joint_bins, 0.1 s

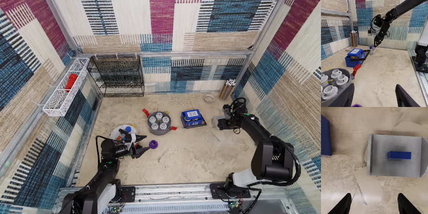R joints -10 86 59 -36 -5 -13, 355 -356 100, 44 0 -90, 6 -100 3, 68. L joints -3 54 8 46 70 0, 206 137 195, 31 -95 0, -95 -31 0, 63. Camera -113 60 882, 63 -1 -78, -3 -100 -1

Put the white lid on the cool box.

125 141 146 122 128 127 186 128 128 128 128 128 128 176
